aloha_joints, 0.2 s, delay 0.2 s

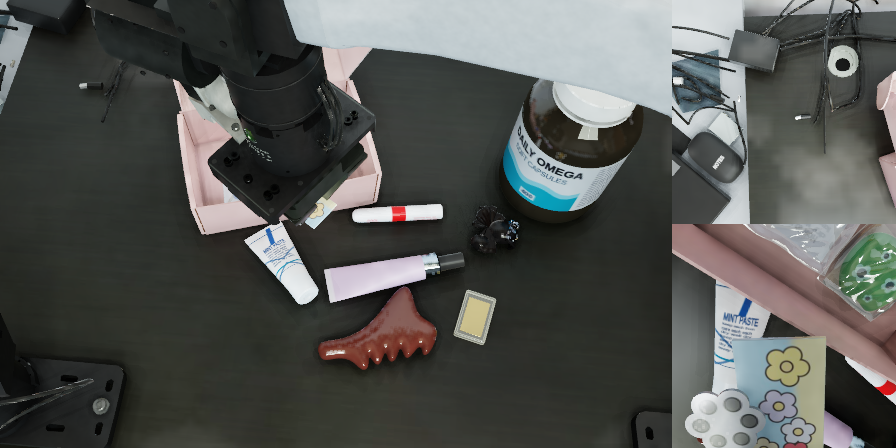R joints 69 124 113 -82 4 18, 154 66 105, 4 -7 -100, 78 -62 8, 26. L joints 12 77 97 -84 6 11, 274 351 297, 46 -1 -89, 0 -100 1, 92. Camera -98 19 556, 46 4 -89, 9 -100 0
[0.212, 1.339, 1.698, -1.461, 0.107, 0.186, 1.00, 1.210, 2.162, 1.975, -1.434, 0.067, 0.310, 0.28]

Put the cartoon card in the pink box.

[0.212, 1.339, 1.698, -1.461, 0.107, 0.186, 1.00, 1.115, 2.354, 2.326, -1.523, 0.042, -0.187, 0.00]
